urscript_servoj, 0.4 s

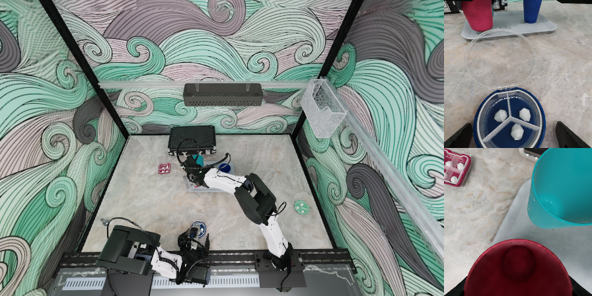R joints 49 122 90 -27 12 20, 369 70 74, 50 24 -83, 44 -90 0, 74. L joints -99 108 31 -4 -65 -80, 111 43 12, 88 -21 -42, -24 -97 0, 91. Camera -122 -56 898, 64 -2 -77, -1 -100 1
servoj([0.8599, 2.1296, 1.5732, -0.4687, 0.2156, 0.3497]) # right
rq_move(51) # right
servoj([-1.7324, 1.8814, 0.5423, -0.0766, -1.1375, -1.3952]) # left
rq_move(4) # left

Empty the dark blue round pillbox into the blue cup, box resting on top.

servoj([0.8639, 2.1528, 1.5765, -0.4520, 0.2357, 0.3578]) # right
rq_move(79) # right
servoj([-1.7300, 1.8710, 0.5380, -0.0810, -1.1154, -1.3848]) # left
rq_move(2) # left
